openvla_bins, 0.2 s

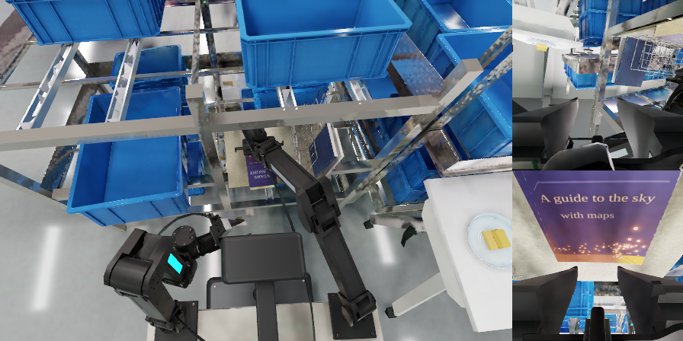R 7 -99 1069, -6 -21 98, -99 11 -4, 40. L -38 178 862, 90 -31 32, -43 -77 47, 46. Camera 979, 0 -38 -92

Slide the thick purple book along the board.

125 113 138 128 125 122 117 128 128 128 128 128 128 137
